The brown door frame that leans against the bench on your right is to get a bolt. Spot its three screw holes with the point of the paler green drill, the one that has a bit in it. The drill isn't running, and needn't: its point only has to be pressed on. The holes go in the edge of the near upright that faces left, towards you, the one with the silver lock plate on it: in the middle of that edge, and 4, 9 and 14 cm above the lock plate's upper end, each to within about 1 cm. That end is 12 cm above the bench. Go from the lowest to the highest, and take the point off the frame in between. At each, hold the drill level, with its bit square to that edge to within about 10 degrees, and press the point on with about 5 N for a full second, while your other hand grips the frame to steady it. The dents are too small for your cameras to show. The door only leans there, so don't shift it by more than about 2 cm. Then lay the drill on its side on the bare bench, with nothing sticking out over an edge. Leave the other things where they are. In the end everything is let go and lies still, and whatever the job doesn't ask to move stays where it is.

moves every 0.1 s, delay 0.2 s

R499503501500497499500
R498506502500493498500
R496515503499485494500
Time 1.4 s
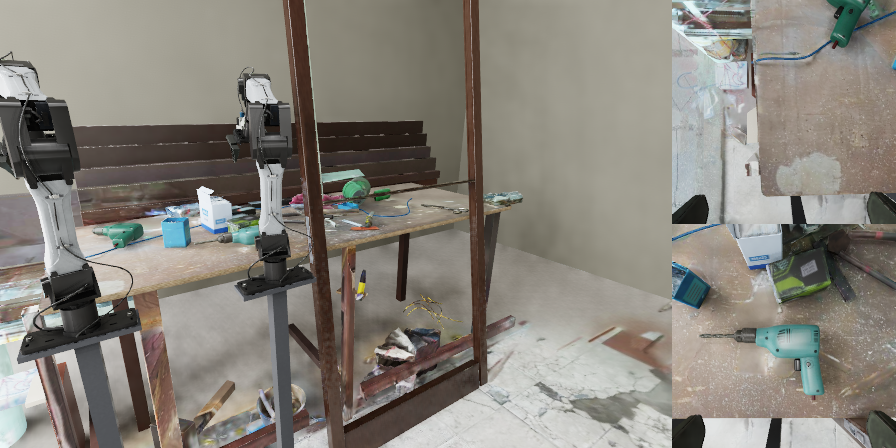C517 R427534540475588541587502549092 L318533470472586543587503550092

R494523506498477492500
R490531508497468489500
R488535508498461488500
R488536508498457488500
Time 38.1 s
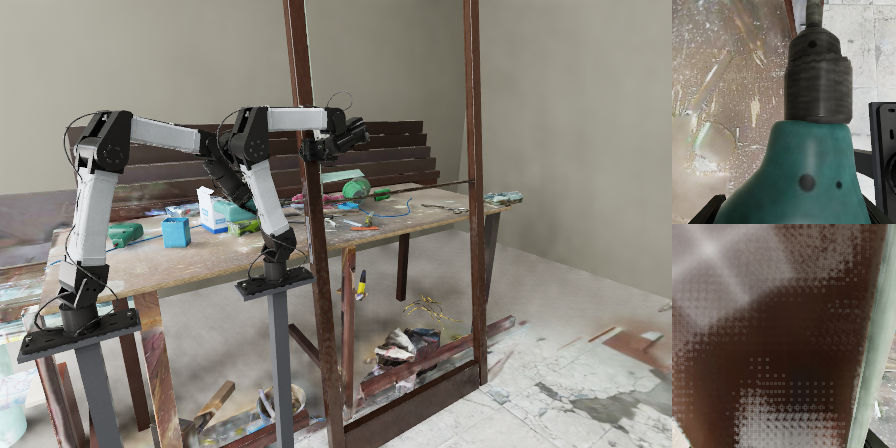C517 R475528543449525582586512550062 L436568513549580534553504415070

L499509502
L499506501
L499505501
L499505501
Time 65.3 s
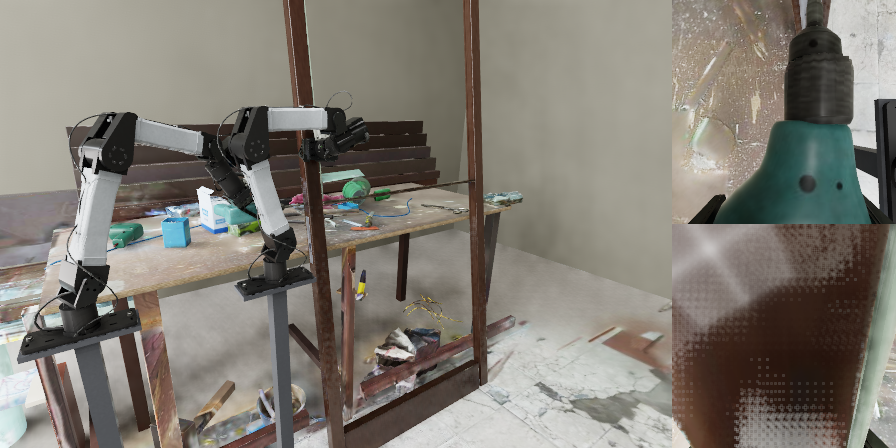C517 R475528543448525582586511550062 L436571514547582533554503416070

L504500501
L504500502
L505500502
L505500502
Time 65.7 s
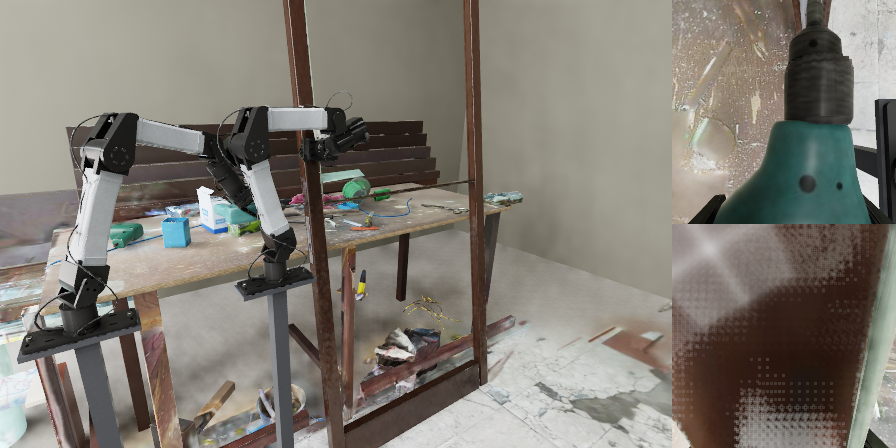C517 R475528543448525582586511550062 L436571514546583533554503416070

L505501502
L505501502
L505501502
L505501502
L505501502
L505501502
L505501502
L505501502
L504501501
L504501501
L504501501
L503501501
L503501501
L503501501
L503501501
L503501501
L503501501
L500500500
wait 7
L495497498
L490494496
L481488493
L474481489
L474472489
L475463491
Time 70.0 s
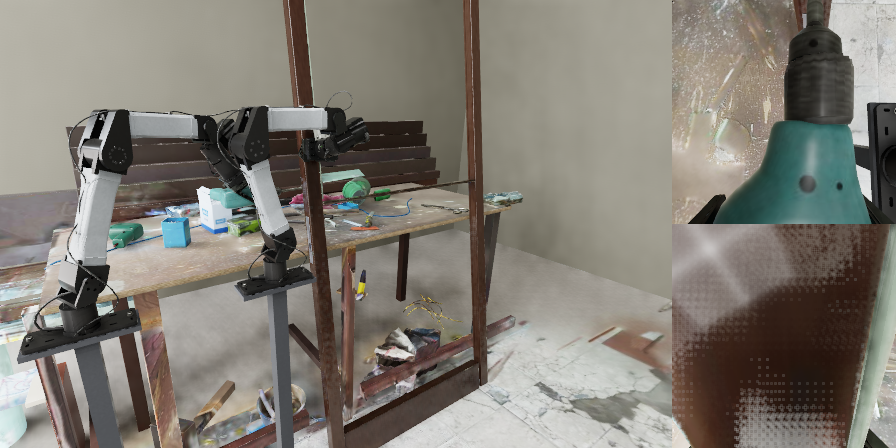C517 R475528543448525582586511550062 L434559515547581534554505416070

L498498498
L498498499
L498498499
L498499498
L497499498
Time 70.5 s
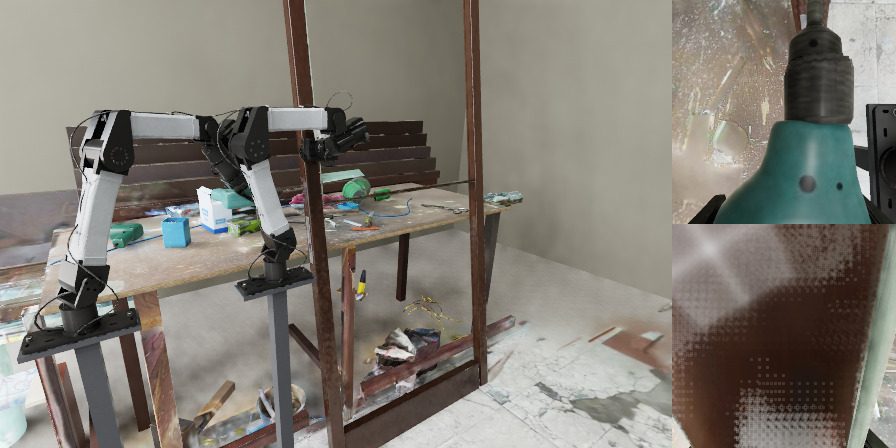C517 R475528543448525582586511550062 L435559515547581534553504416070

L497499498
L497499498
L499499499
L500499500
L501499500
L502499500
L502499500
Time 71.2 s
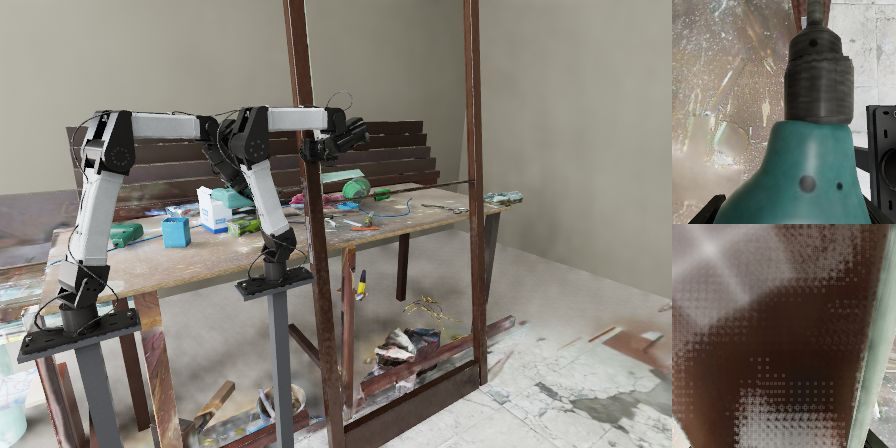C517 R475528543448525582586511550062 L435559516547581534553504416070

L502499500
L503500501
L503500501
L503500501
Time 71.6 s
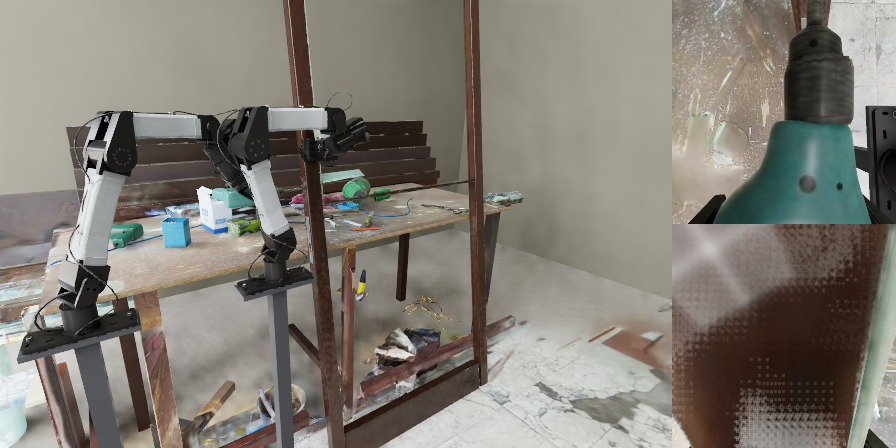C517 R475528543448525582586511550062 L435559516547582533554504416070

L503501501
L503501501
L503500501
L503500501
L503501501
L503501501
L503501501
L503501501
L503501501
L503501501
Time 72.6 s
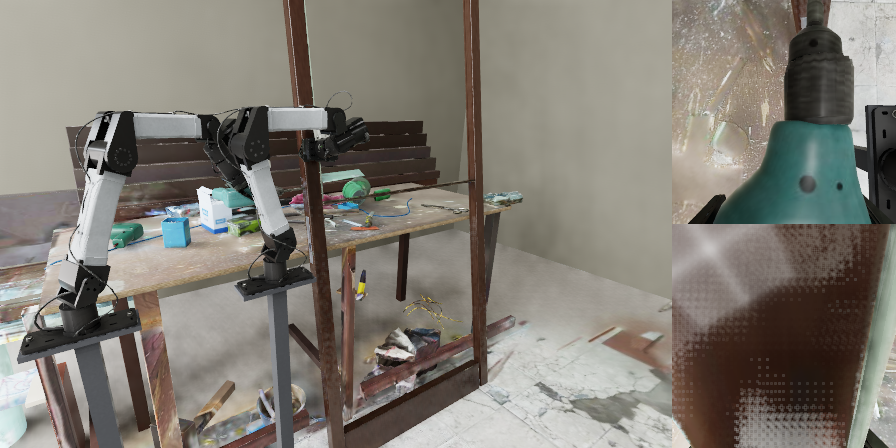C517 R475528543448525582586511550062 L435558516547582533554504416070

L503501501
L502501500
L502501500
L502501500
L502501500
L502501500
L500500500
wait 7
L495497499
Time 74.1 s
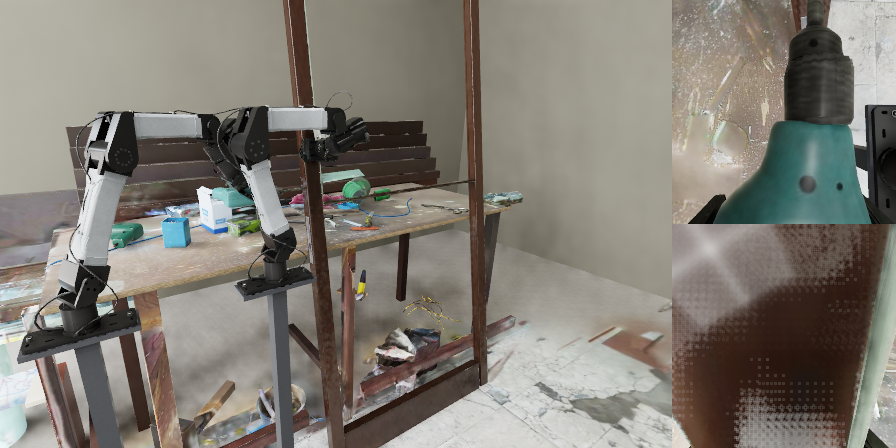C517 R475528543448525582586511550062 L435558516546582533554504416070

L490494497
L482487495
L474480492
L475470492
L477459497504501498490
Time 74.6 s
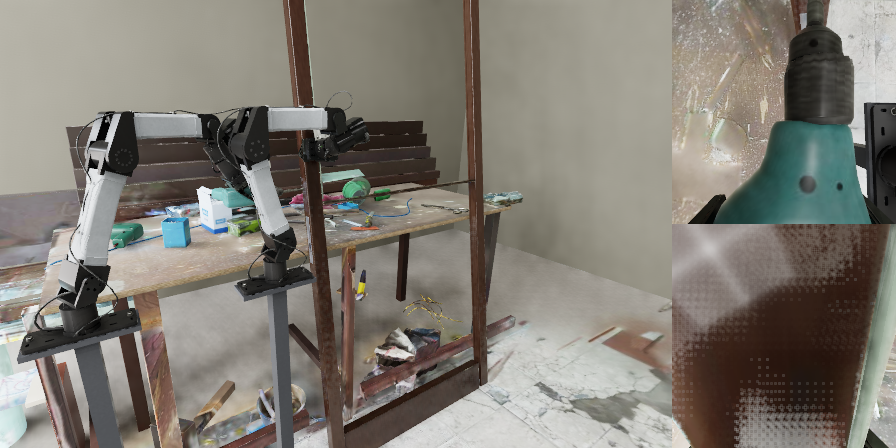C517 R475528543448525582586511550062 L435559515545583531554502416070

L487454501506501497490
L495459501506502497490
L501476499503502498490
L503494500
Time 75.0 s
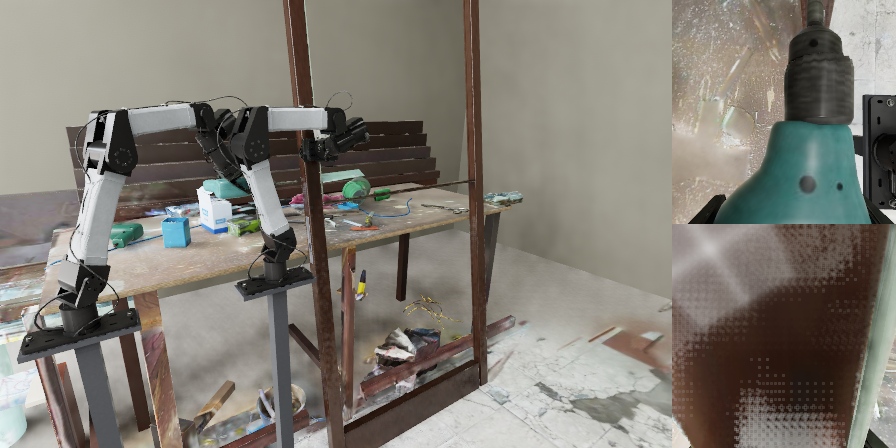C517 R475528543448525582586511550062 L430550515545583533555503417070

L504508500497502501490
L504511499496502502490
L505507498497502501490
L506501497
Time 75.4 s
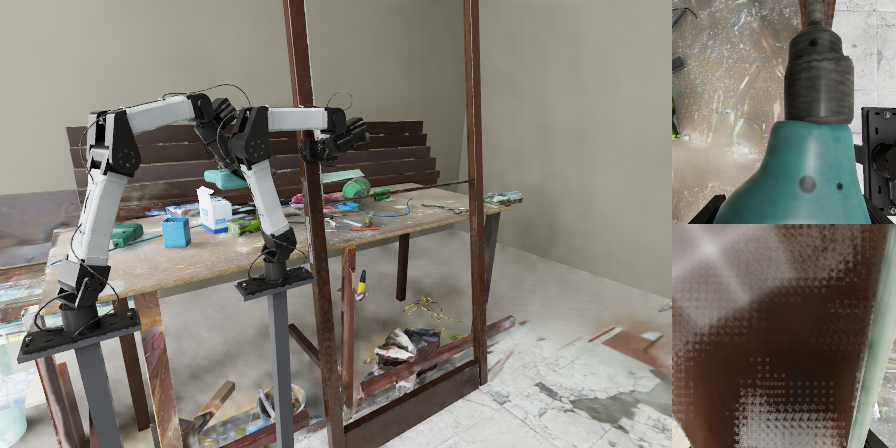C517 R475528543448525582586511550062 L431546517546581535555505417070

L502497497
L499497496
L497498496
L496499496
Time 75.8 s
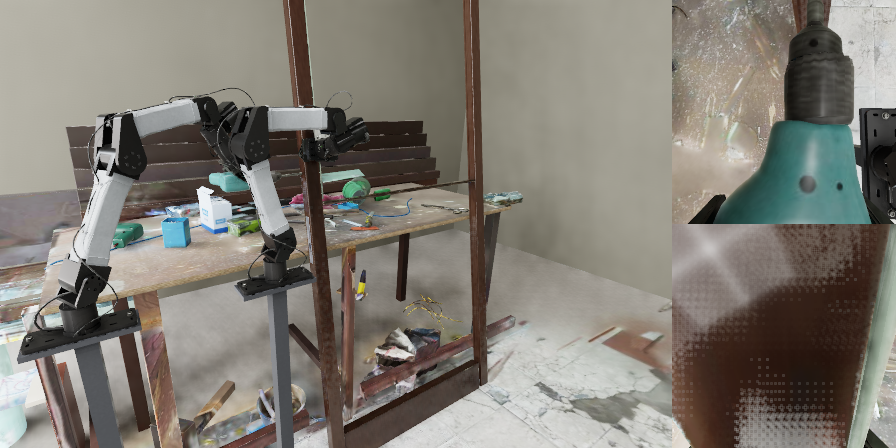C517 R475528543448525582586511550062 L434547517547582534554504416070

L496500496
L496499496
L496500496
L496500496
L496500496
L496500496
L497500497
L499500498
L500500499
L500500498
L501501499
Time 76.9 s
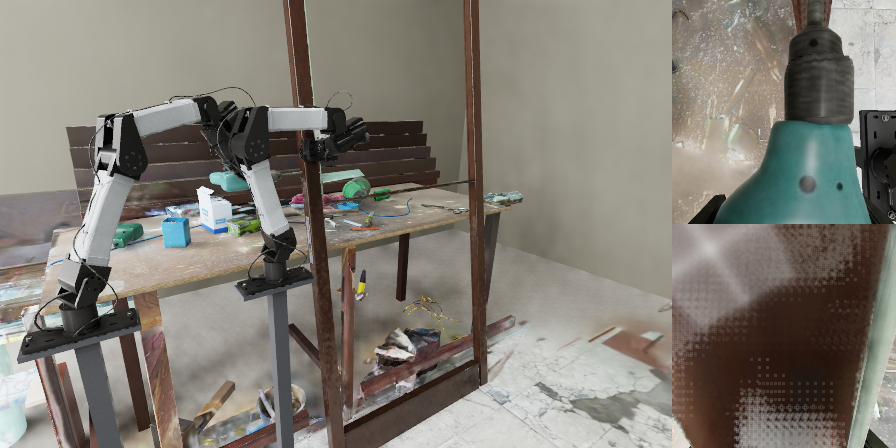C517 R475528543448525582586511550062 L434547518547582534554504416070

hold
L502501499
L502501499
L502502499
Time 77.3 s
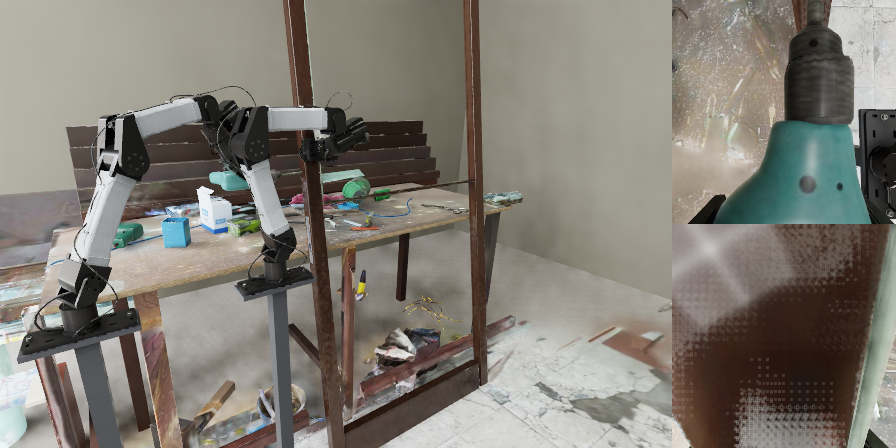C517 R475528543448525582586511550062 L434546518546582533554504416070

L502502499
L502502499
L502502500
L502502500
L502502500
L502502500
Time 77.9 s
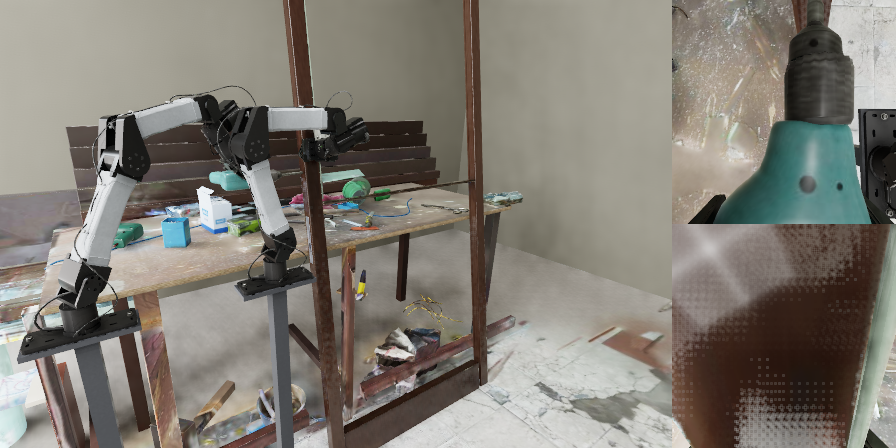C517 R475528543448525582586511550062 L434546518546582533554504416070

L502502499
L502502499
L502502499
L502502499
L502502499
L502502499
L502502499
L502502499
L501502499
L501502499
L500500500
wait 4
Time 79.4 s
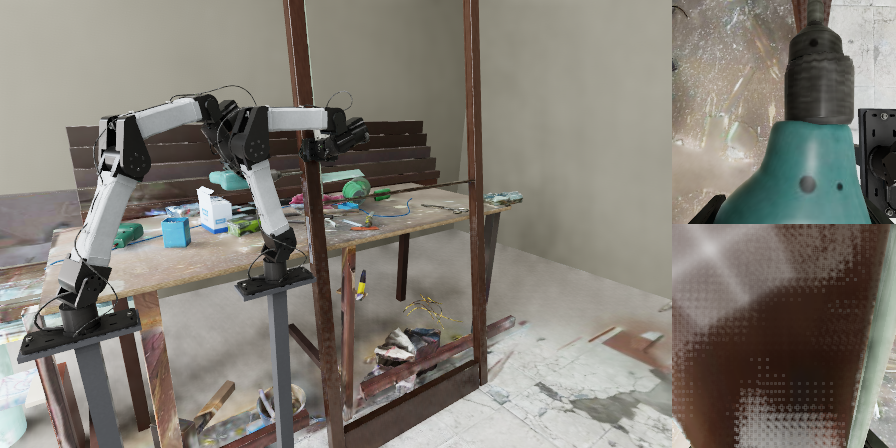C517 R475528543448525582586511550062 L434546518546582533554504416070

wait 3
L495499498
L490498495
L479496490
L468495485
L463506482
L458512483500502500490
L466506485501503499490
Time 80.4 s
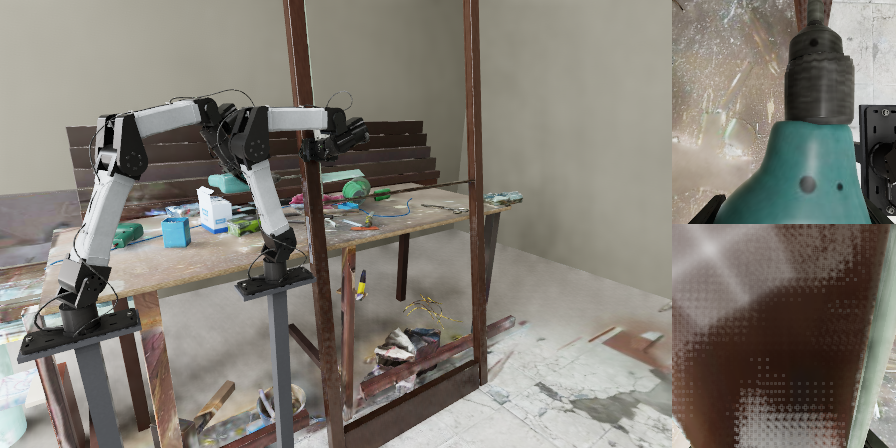C517 R475528543448525582586511550062 L432549517546583531554502416070

L473513484501504499490
L479520485501505498490
L479527484500505499490
L481518483499504499490
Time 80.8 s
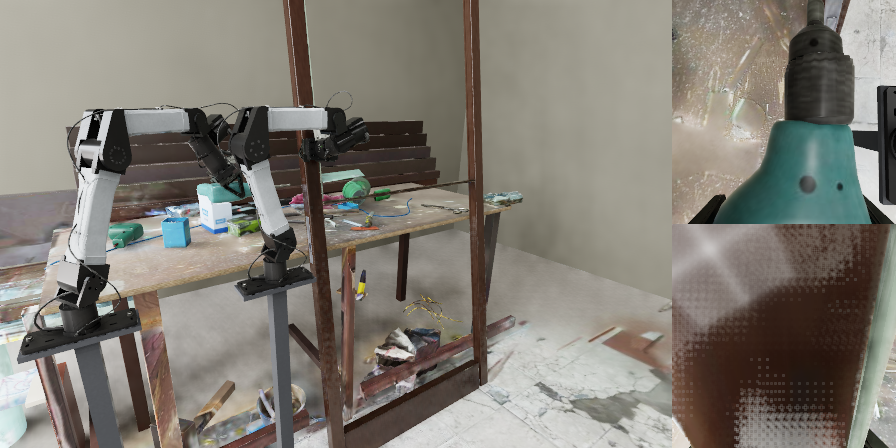C517 R475528543448525582586511550062 L424558517545583533554504416070

L480518486500504499490
L480519487501504498490
L478524487501505498490
L480517484499504499490
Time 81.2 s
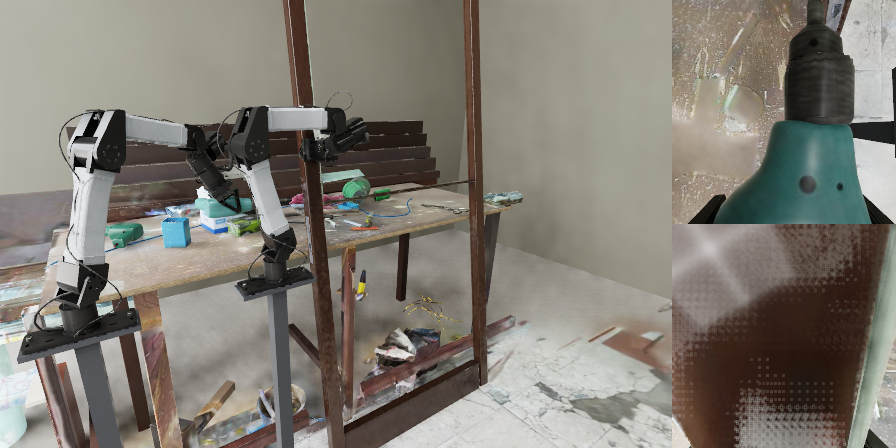C517 R475528543448525582586511550062 L421568517545584531553503415070

L480519484499504499490
L482521487501504498490
L480529486500505498490
L481520483498504499490
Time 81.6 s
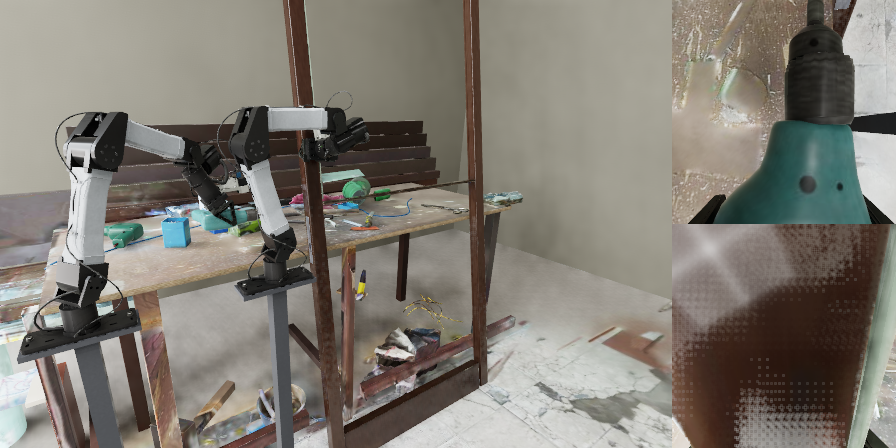C517 R475528543448525582586511550062 L416579517546583531552504414070

L482522484498504499490
L485527487499504498490
L485531485498504498490
L486538481495504499490
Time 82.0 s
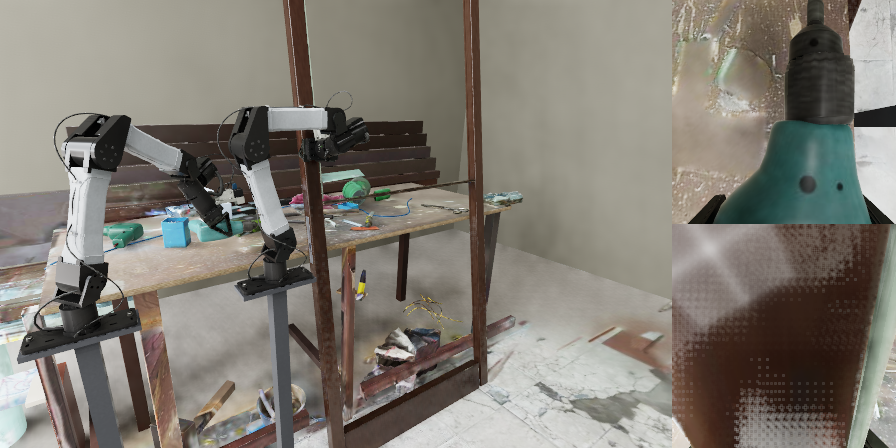C517 R475528543448525582586511550062 L413587518546583532550505414070

L488540481495503499490
L491539482494503499490
L491537480493503500490
L491533480493503500490
